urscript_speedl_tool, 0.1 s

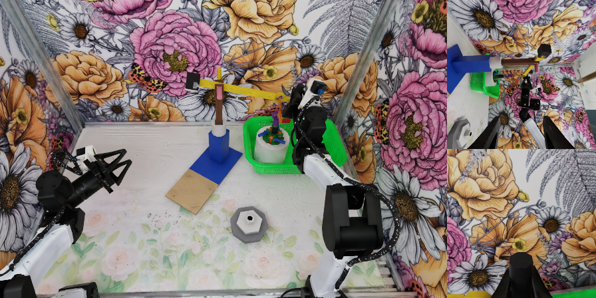R 236 536 696, 0 -16 99, 97 25 4, 19. L -275 596 473, 69 -7 72, -3 -100 -7, 47. Camera 876, 0 76 65, 100 0 0

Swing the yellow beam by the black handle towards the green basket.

speedl(in_tool([0.005, -0.001, -0.001, 0.00, 0.00, 0.00]), a=5) # right
rq_move(255) # right
speedl(in_tool([0.000, 0.000, 0.000, 0.00, 0.00, 0.00]), a=5) # left
rq_move(123) # left
